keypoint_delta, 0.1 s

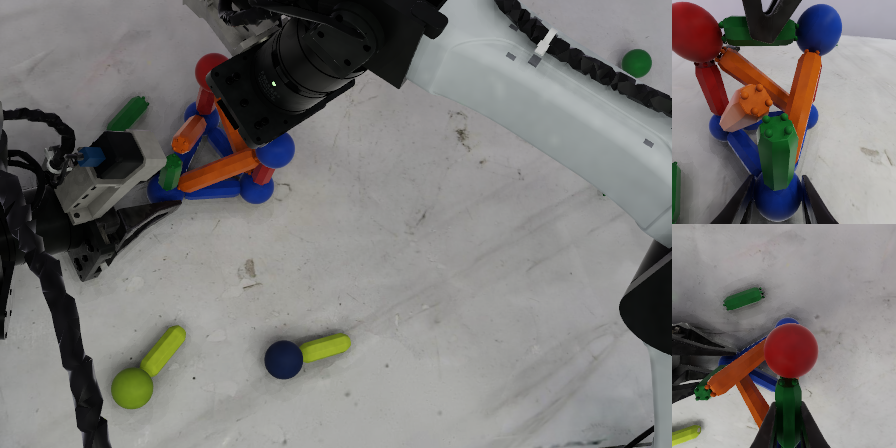R 99 618 354, -16 97 20, 76 -1 65, 16. L 37 704 307, 85 25 47, 48 0 -88, 33. Camera 728, 25 89 37, 96 -27 0

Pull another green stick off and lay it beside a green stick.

R506471502512500510488500489 L500500500484500529516500471
